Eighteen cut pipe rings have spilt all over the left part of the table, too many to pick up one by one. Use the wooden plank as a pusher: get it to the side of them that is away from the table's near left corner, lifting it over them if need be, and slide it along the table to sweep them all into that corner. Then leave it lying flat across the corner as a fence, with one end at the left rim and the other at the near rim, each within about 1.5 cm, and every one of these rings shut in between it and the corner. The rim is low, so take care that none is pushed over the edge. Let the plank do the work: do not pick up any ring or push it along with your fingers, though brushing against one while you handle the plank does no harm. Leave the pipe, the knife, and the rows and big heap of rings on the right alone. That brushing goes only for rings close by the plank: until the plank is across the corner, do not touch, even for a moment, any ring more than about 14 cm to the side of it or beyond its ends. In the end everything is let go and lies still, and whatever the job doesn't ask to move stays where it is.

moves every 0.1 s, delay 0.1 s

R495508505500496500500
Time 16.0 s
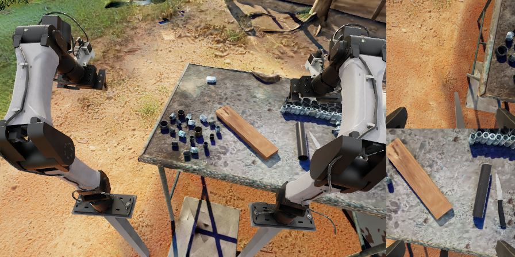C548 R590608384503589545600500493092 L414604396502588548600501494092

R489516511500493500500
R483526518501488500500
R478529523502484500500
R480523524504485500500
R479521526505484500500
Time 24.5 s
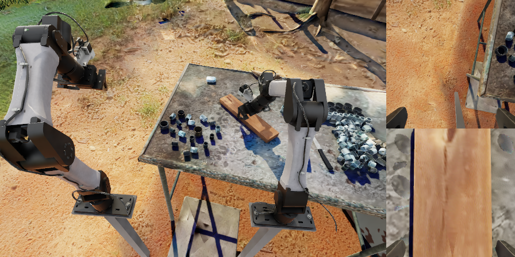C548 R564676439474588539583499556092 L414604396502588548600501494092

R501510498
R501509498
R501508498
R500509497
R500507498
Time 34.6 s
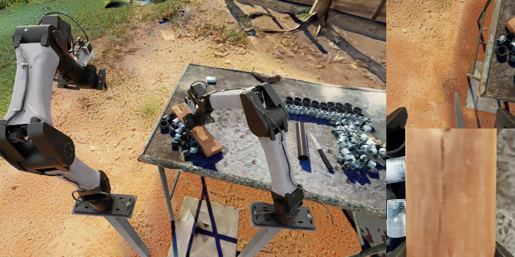C548 R499678418474591534585505552076 L414604396502588548600501494092

R482500493504501500490
R484500494504501500490
R486500495504501500490
R488500496504501499490
R488500495504501499490
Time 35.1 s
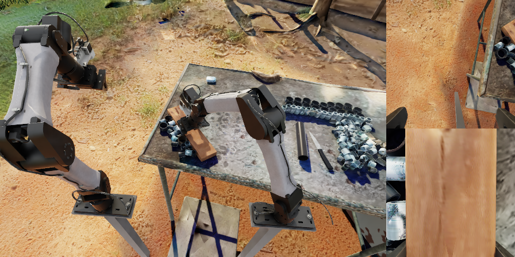C548 R494678414476591535587504549076 L414604396502588548600501494092

R488500494504501499490
R490500494505500499490
R490500494505500498490
R490500494505500498490
R490500496505500497490
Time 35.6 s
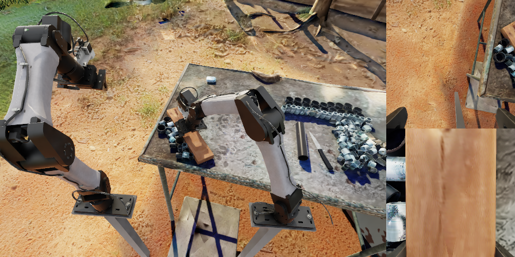C548 R492678411478590537589503546076 L414604396502588548600501494092

R491500497504499497490
R493500498504498498490
R494500500504498498490
R496500502504498498490
R496500502504498498490
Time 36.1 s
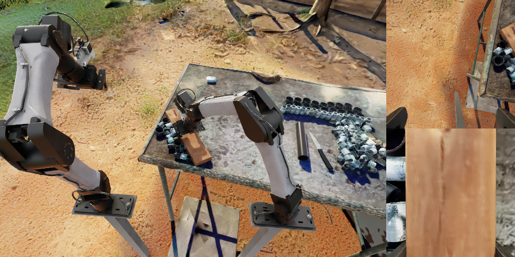C548 R491678409479590537590503544076 L414604396502588548600501494092

R496500502504498498490
R496500502504498498490
R497500503503498498490
R497500503503498499490
R497500502502498500490
R497500503
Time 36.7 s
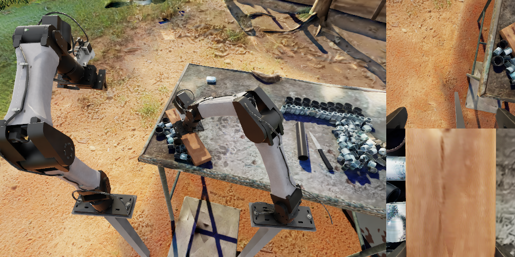C548 R490678409480590539590500544076 L414604396502588548600501494092

R497501503
R498501502
R499501503
R500501503
R500501504
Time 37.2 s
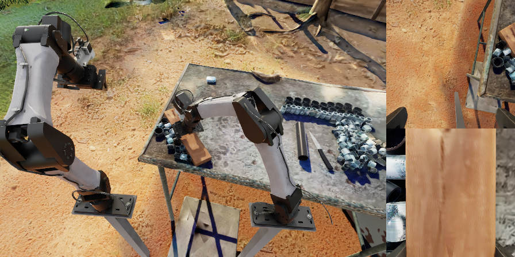C548 R490678409480590539589500546076 L414604396502588548600501494092

R500501504
R500501503501501501514
R500501503501501501509
R500501503500501500508
R508507495496501496500
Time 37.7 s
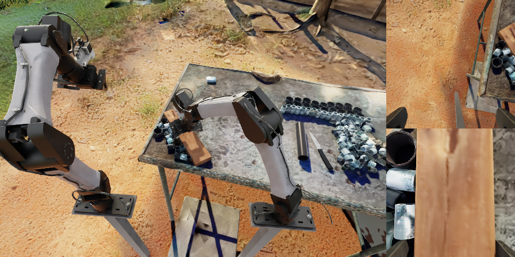C548 R487676412476587543588501547086 L414604396502588548600501494092

R511510491494501495500
R511510491495501495500
R511501492495501495500
R512492492495501495500
R511479493495500495500
R509466495497500497500
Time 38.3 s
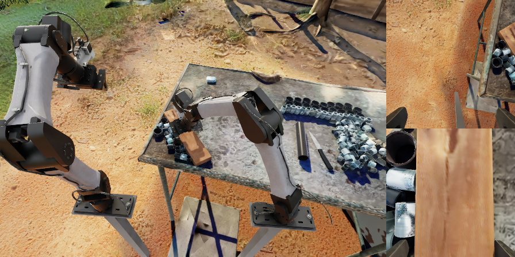C548 R488675411477588542588501547085 L414604396502588548600501494092

R509451495497500498506
R512444494497500497506
R520443490496500496500
R528445485495500495500
R535453481493500494500
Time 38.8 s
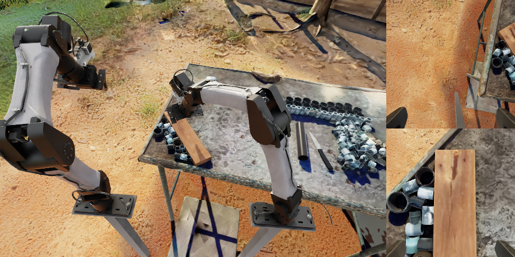C548 R488650412474585545588502547090 L414604396502588548600501494092

R535457481493500494500
R530468482493500494500
R525478483493500494500
R519492485493499494500
R515502488493499495500
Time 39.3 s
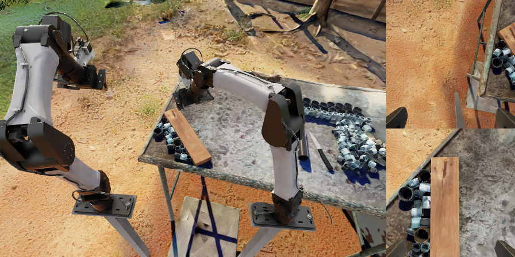C548 R495634409476586545589501546090 L414604396502588548600501494092

R512506490494500496500
R510505492495500497500
R508504493496500497500
R508504493496500497500
R507503494496500498500
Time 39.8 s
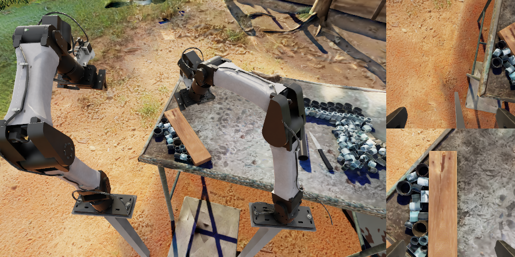C548 R497635408478588543589500546090 L414604396502588548600501494092

R505501496
R503500498
hold
R499498500
R499498501
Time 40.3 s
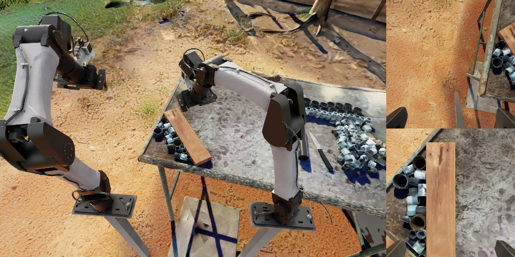C548 R499636407480590540589500546090 L414604396502588548600501494092

R499498501
R499499501
hold
hold
hold
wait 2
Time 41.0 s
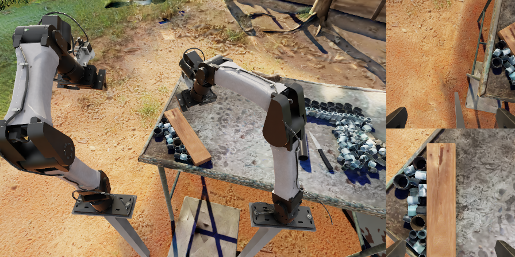C548 R498635407479589540589500546090 L414604396502588548600501494092

hold
hold
hold
hold
hold
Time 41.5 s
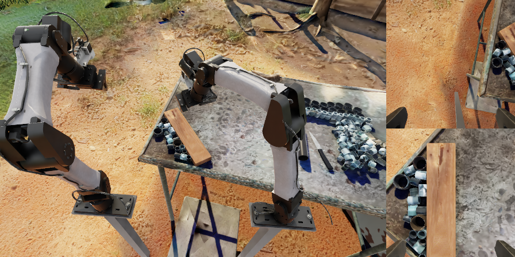C548 R498635407479589540589500546090 L414604396502588548600501494092

hold
hold
hold
hold
hold
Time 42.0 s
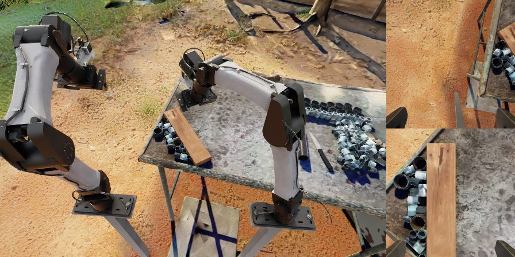C548 R498635407479589540589500546090 L414604396502588548600501494092

done
